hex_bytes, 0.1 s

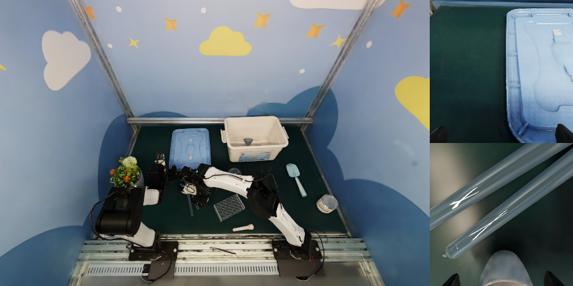R -55 848 337, -2 100 0, 25 1 97, 70. L -267 814 499, -10 48 87, 99 1 11, 96. Camera 884, 0 77 64, 100 0 0

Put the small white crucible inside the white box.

80080080080080080046B800800800800800800000
